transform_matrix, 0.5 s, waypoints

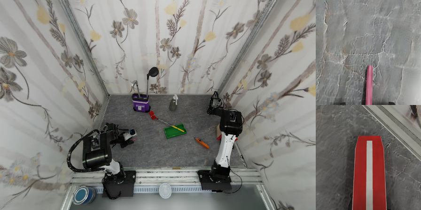R 543 -461 15, 55 -44 -71, -62 -79 0, 27. L 248 265 16, 25 -58 -77, -92 -39 -1, 36. Camera -112 73 897, 63 -2 -78, -1 -100 1
right matrix: 0.557 -0.619 0.554 0.543 -0.437 -0.786 -0.438 -0.461 0.706 0.002 -0.708 0.015; gripper: 0.027
left matrix: 0.296 -0.922 0.250 0.248 -0.714 -0.388 -0.583 0.265 0.634 -0.006 -0.773 0.016; gripper: 0.036

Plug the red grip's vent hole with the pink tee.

right matrix: 0.554 -0.618 0.557 0.543 -0.442 -0.786 -0.432 -0.460 0.705 -0.006 -0.709 0.020; gripper: 0.000
left matrix: 0.296 -0.922 0.250 0.249 -0.713 -0.387 -0.584 0.265 0.635 -0.006 -0.772 0.021; gripper: 0.000
